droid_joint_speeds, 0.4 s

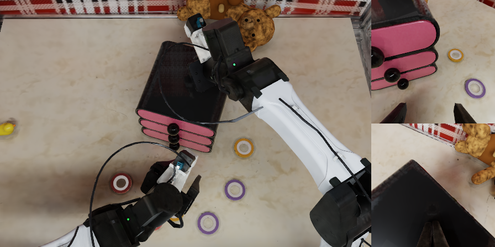R joints 30 114 105 -37 0 0, 477 -32 197, 59 33 -73, 49 -87 0, 0. L joints -61 77 40 0 -22 -13, 236 4 134, 68 -47 -56, -59 -81 -3, 57. Camera 52 12 885, 37 -2 -93, -2 -100 1

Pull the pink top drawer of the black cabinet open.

[0.00, 0.00, 0.00, 0.00, 0.00, 0.00, 1.00, 0.33, 0.30, 0.07, 0.53, 0.10, 0.18, 0.35]
